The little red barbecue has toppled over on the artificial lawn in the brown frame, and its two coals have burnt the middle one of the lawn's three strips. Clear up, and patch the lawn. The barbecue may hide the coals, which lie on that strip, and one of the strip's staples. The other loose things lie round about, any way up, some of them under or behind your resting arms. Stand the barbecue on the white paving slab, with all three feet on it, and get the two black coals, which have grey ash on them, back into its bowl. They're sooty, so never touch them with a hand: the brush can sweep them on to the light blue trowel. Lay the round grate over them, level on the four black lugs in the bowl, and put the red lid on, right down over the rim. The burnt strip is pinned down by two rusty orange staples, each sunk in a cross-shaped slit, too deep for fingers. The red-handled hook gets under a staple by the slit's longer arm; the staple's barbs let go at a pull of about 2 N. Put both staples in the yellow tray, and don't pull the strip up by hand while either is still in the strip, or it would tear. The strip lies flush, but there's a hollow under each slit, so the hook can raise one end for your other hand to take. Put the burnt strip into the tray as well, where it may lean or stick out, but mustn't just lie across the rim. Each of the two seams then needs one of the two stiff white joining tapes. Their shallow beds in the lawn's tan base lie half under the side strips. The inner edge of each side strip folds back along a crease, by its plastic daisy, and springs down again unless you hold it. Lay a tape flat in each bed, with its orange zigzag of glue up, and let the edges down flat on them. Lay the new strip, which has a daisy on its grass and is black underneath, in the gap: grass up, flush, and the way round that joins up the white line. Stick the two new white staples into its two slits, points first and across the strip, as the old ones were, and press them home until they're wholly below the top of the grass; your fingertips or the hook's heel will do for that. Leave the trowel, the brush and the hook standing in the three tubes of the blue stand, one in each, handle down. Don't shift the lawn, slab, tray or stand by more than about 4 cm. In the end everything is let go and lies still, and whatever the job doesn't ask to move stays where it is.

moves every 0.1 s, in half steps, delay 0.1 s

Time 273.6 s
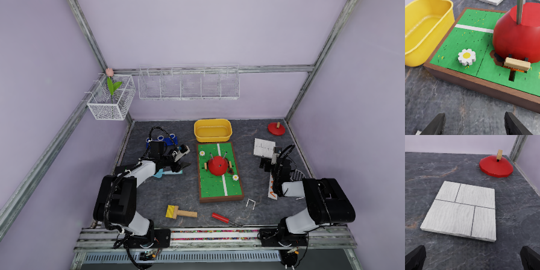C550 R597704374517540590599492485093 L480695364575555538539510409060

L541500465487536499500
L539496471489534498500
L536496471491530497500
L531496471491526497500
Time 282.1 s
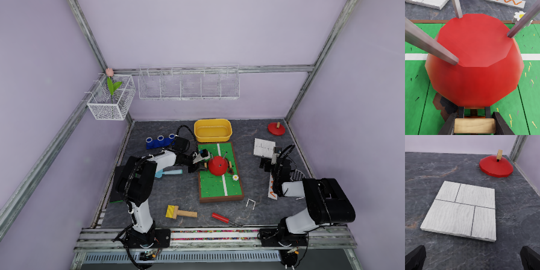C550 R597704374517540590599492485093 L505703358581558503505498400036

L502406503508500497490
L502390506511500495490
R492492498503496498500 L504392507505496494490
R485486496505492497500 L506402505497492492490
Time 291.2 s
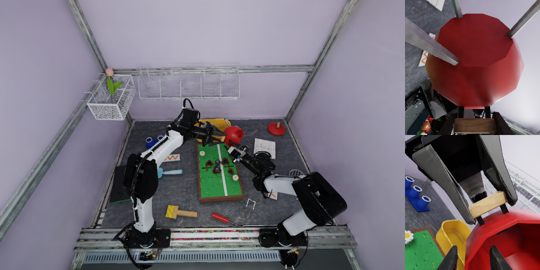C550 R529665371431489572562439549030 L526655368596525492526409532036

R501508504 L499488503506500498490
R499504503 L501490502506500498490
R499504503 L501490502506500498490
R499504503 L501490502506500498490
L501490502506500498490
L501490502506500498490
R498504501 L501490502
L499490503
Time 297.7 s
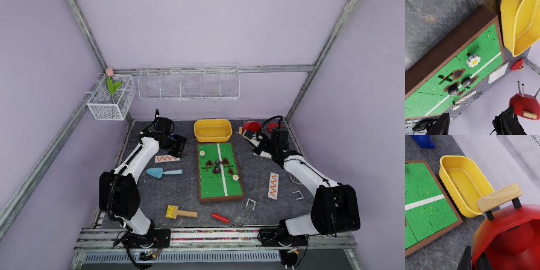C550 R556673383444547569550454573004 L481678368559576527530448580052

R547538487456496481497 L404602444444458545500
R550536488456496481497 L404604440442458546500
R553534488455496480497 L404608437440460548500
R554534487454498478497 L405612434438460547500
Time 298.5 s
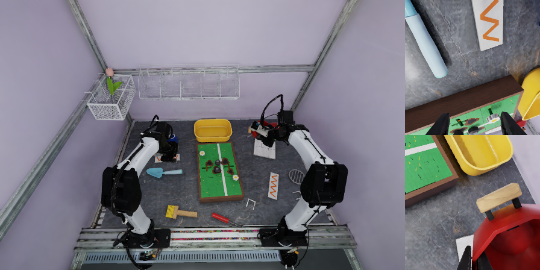C550 R574680390458578547545473585004 L463693367526594524508473596052

R558536468448500480497 L433580427448478533500
R550530466452500482497 L439572425450482529500
R538526460459500486497 L447566425452486525500
R528520459464498490497 L453560428454490521500
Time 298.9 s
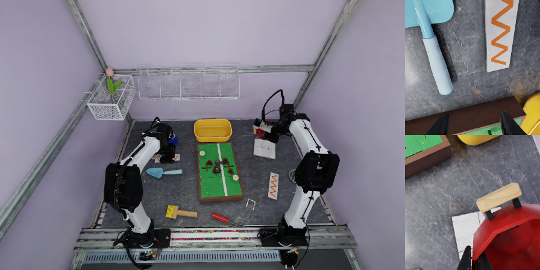C550 R583683392468589533544483588004 L459697367517597520501479598052

R525516462467498494497 L458556427456492520500
R522512468469498494497 L459554426456494518500
R518512469473500496497 L462552427456494518500
R514514464473500496497 L462552427456496518500
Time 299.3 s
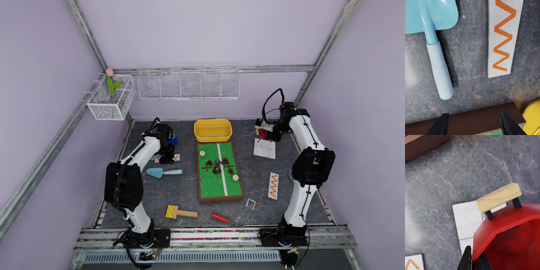C550 R587685392473593524544489589004 L457698367514597520498481598052

R512512465474500498497 L465552427456496518500
R514510471476500497497 L465550427458496516500
R514508471479500497497 L468550428458496516500
R510508469479500497497 L468548428458498516500
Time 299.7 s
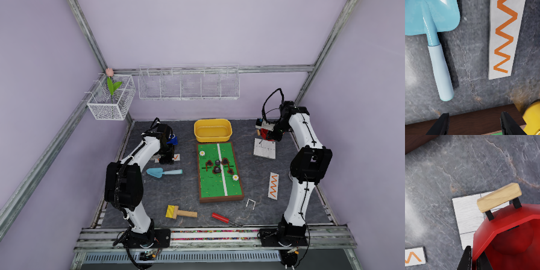C550 R590686393476595520544493590004 L457699367514597519497481598052

R506506467481498501497 L468548428458498516500
R500506468484498501497 L468548428458498516500
R500506468485498503497 L468548428458498516500
R499506470485498503497 L468548428460498515500
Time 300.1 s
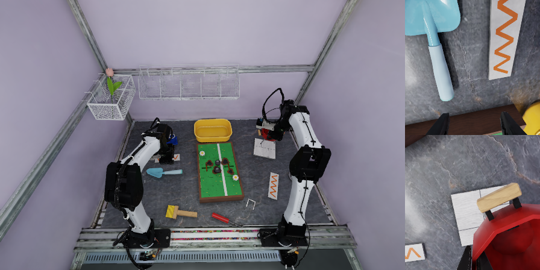C550 R591686393478596518544493590004 L457699367513597519497481598052

R499506470485498503497 L468548428460498515500
R497506471485500503497 L468548428460498515500
R498504472486500505497 L469548429460498515500
R499504474488500503497 L469546429460498515500
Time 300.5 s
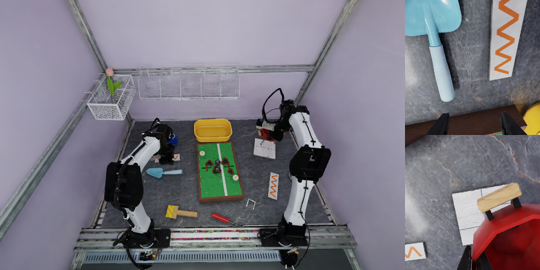C550 R591686392478596517544494590004 L457699367513597518497482598052

R496504473488500503497 L471542433461498514500
R498504475488500503497 L473536436465498512500
R498504472486500505497 L475532438465498512500
R498506472486500505497 L475532438466498511500
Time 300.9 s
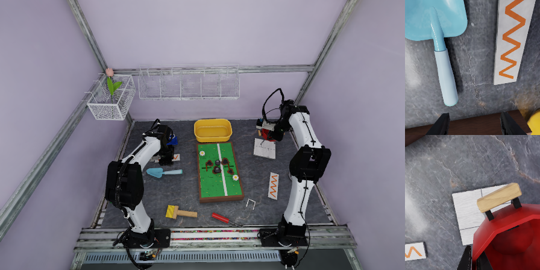C550 R591686392478596517544494590004 L456701366512598516497484599052

R496504473486500505497 L476532439466500511500
R496504473488500503497 L476532439466500511500
R496504473488500503497 L476532439466500511500
R496504473488500503497 L477532438466500511500
R496504473486500505497 L478532440466500511500
R495506472486500505497 L477532438466500511500
R498504475488500503497 L478532440466500511500
R497504478489500502497 L478532440466500511500
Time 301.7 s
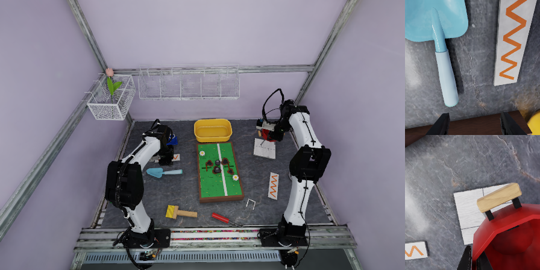C550 R591686391478596516544495590004 L456701365511598516497485599052

R498504479491500504497 L478532440466500511500
R498504479491500504497 L478532440466500511500
R498504479491500504497 L478532440466500511500
R497504481491500504497 L480526441470500509500
R497504481491500504497 L482516449476500507500
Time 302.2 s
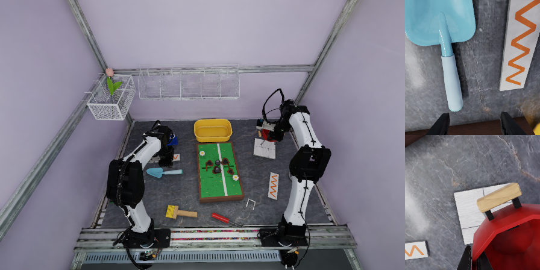C550 R591686391478596516544495590004 L455703364510599511497490599052

R495504482491498504497 L486506459482500505500
R496502483492498503497 L491504465485500506500
R495502486492498503497 L493502468486502505500
R497502488494500502497 L495502467485502503500
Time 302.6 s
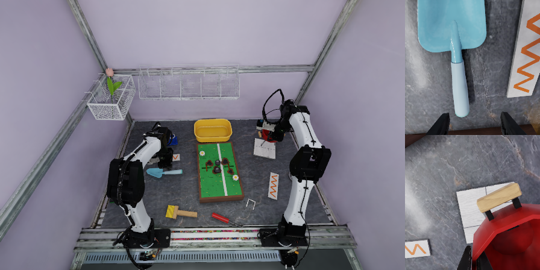C550 R591686390478596514544497590004 L453704362508599507496493600052

R498502489495500503497 L496502469485502503500
R498502489 L496502469485502503500
R498502489 L497502471487502502500
R496502491495500503497 L495502472487502502500
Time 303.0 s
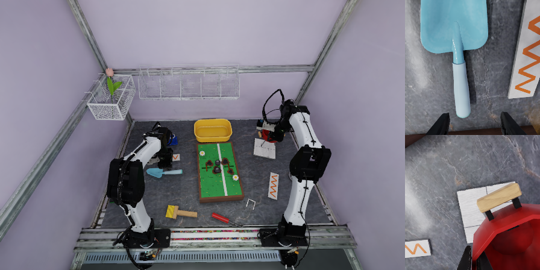C550 R591687390478596514544497590004 L453704361508599507496494600052

R495502489495500503497 L495502472487502502500
R495502489495500503497 L495502472487502502500
R496502491495500503497 L495502472487502502500
R495502489495500503497 L495502472487502502500
R495502489495500503497 L498502475489500502500
R496502491495500503497 L498500482491500501500
R495502489495500503497 L499500488
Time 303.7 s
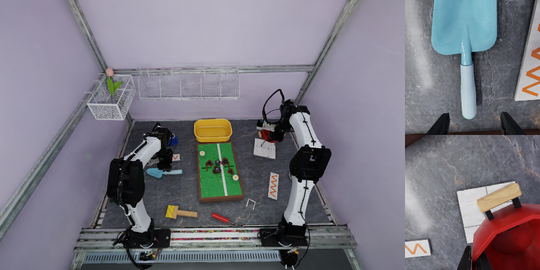C550 R591687390478596514544497590004 L453705359507600503497497600052

R495502489495500503497 L500500493
R496502491495500503497 L499498496
R495502489495500503497
R495502489495500503497
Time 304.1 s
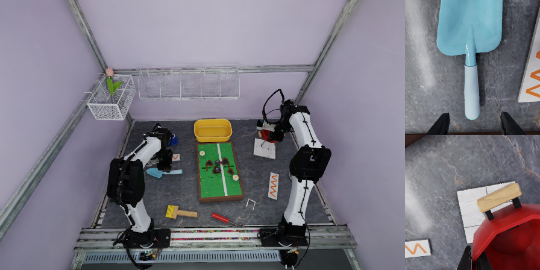C550 R591687390478596514544497590004 L453705358507600501497499600052

R497510488492496503497 L500500500496500501500
R498516487489494502497 L500502500491500501500
R498526487488492501497 L499504506483500500500
R499530488488492501497 L498504508474500498500
R499530488491494501497 L499506506470500499500
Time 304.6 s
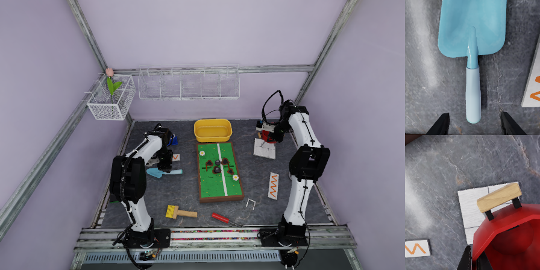C550 R591689390477597512542499591004 L452706359506600495497505600052

R499530488493496500497 L501510497466500496500
R500534486494498502497 L505520482471500496500
R499534488494498502497 L506526477476500497500
R500520490 L506520477483498497500
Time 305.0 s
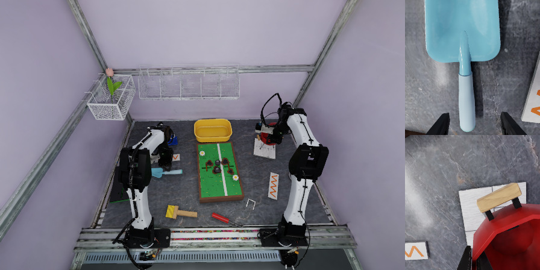C550 R591694389477597509541501591004 L452710361506598482496518598052

R500510493 L507520481491498497500
R499510491 L508520483493500497500
R499510488 L508520483495500496500
R499504488 L508520490
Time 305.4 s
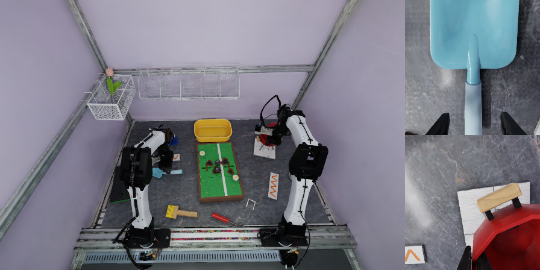C550 R591696390477597509540501592004 L452713358506597477496523597052

R498504487 L510522493
R497504485 L508522494
R497504485 L509520496
R497504485 L509518496
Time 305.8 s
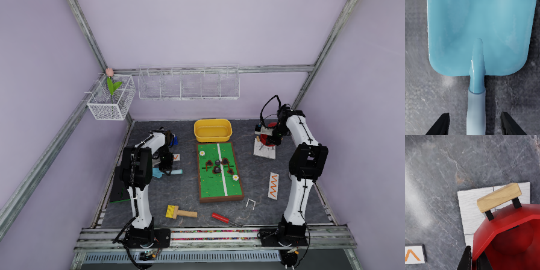C550 R591696390477597509540501592004 L452716357506597477496523597052

R497504485 L509518496
R497504485 L509516496
R497504485 L509512496
R498504489 L509508496
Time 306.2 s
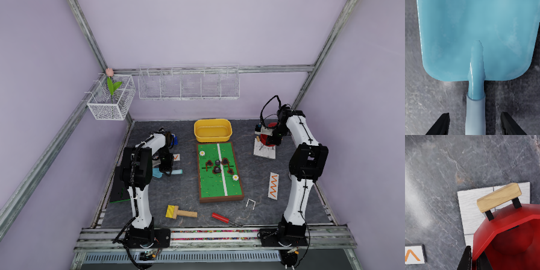C550 R591696390477597510540500592004 L452717357506597477496523597052

R498502489 L509506496
R498502489 L509506496
R498502489 L510506493
R498502489 L510504493
R498502489 L508504494
R498502489 L508504494
R498504489 L511504495
R498502489 L508504494
R498502489 L509504496
R498502489 L508504494
R498502489496500501525 L508504494498500497460
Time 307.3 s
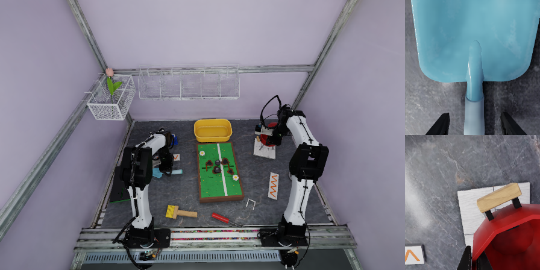C550 R591696390477597510540500592004 L452718357506597478496523597052

R498502489496500501525 L509504496498500497460
R497502492496500501518 L508504494498500497466
R498494501 L508504494498500497480
R499494503 L508504494498500497481
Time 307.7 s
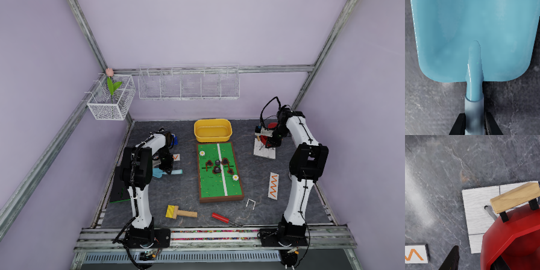C550 R591697388477597507540503592028 L452718357506597478496523597020

R501494504 L509504496498500497481
R501494504 L508504494
R499492506 L508504494
R501494504 L508504494
R499494506 L508504494
R499494506 L508504494
R499492506 L508504494
R501492504 L507504496
R501494504 L504504495
R499494506 L504504495
R499494506 L504504495
R499494506 L504504495
R501492504 L504504495
R502492506 L504504495
R501494504 L504504495
R500492507 L504504495
R500492507 L502504496
R500492507 L502504496
R503480505 L502504496
R506468505 L502504496
R511448505 L502504496
